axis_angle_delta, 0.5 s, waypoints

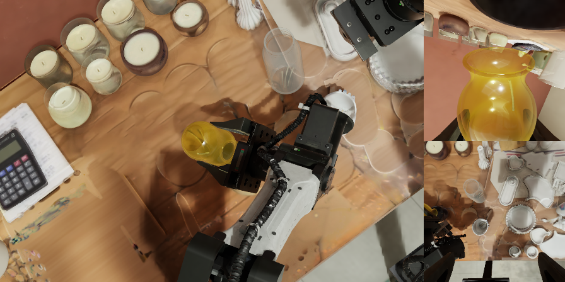R 275 -270 319, 47 -2 -88, -3 -100 0, 94. L 342 -8 136, 85 49 -21, -53 81 -23, 60. Camera 6 10 919, 40 -3 -92, -55 -80 -22

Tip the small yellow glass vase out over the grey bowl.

right position: 0.0 0.0 0.0
left position: 0.8 -1.4 -0.5; rotation: 0.90 0.41 -0.16 21.6; gripper: 2.0
